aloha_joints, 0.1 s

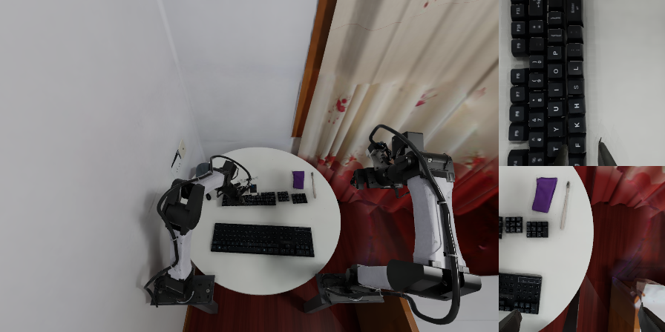R joints -12 77 99 -85 -7 -12, 275 -347 319, 46 2 -89, 3 -100 -1, 92. L joints -20 120 82 -42 29 69, 370 92 40, -1 -50 -87, -100 2 1, 22. Camera -127 53 883, 65 1 -76, -1 -100 -2
[-0.348, 2.093, 1.427, -0.735, 0.506, 1.196, 0.24, -0.214, 1.350, 1.721, -1.479, -0.114, -0.210, 1.00]

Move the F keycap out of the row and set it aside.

[-0.348, 2.114, 1.436, -0.713, 0.496, 1.181, 0.23, -0.214, 1.350, 1.721, -1.479, -0.114, -0.210, 1.00]
